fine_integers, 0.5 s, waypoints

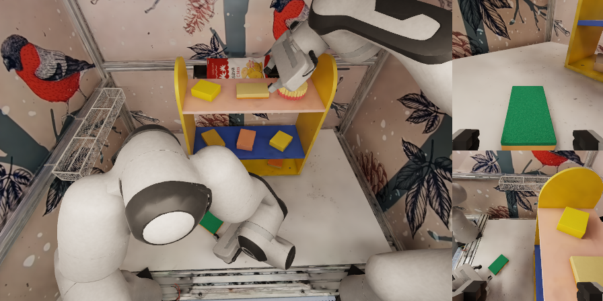R 467 -53 548, 0 64 -77, 100 1 0, 76. L 226 90 71, 52 69 -50, 80 -60 0, 77. Camera -88 73 894, 64 0 -77, -1 -100 -1
46735,-5305,54757,-18101,-18257,-6572,7568,22613,8970,7068,-21464,-10630,-12307,7651

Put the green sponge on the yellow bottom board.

46719,-5300,54749,-18104,-18248,-6581,7800,25170,11932,2297,-21385,-10720,-12259,7800
